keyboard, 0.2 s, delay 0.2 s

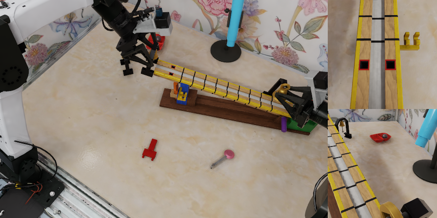R 315 574 430, -69 14 71, 71 -6 70, 27. L -36 520 521, 59 80 -15, -23 -1 -97, 63. Camera 714, -1 83 55, 100 1 0

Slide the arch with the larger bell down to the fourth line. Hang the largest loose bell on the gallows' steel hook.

R> f2 w1 x27 L> d1 x40
